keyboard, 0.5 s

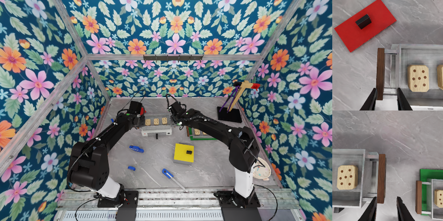R 72 663 453, -7 83 55, 100 2 9, 28. L -180 670 448, -5 85 52, 100 1 7, 30. Camera 804, 0 77 63, 100 0 0

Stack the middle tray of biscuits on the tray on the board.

R> a13 f4 w3 x1 L> a12 f7 s3 x1
